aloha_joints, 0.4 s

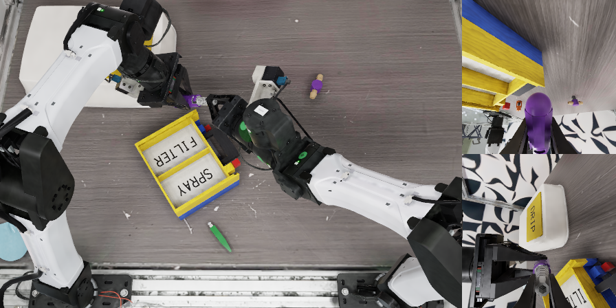R joints 47 95 50 22 5 73, 336 33 166, 70 61 -37, -5 -48 -88, 14. L joints -19 115 103 -72 28 -96, 356 94 139, -8 -48 -88, 97 -24 4, 24. Camera -8 -7 851, 33 1 -94, 0 -100 -2
[-0.339, 2.014, 1.789, -1.257, 0.496, -1.676, 0.25, 0.813, 1.653, 0.878, 0.380, 0.080, 1.275, 0.15]

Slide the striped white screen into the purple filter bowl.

[-0.340, 2.012, 1.787, -1.258, 0.497, -1.673, 0.00, 0.761, 1.662, 0.929, 0.287, -0.090, 1.260, 0.00]
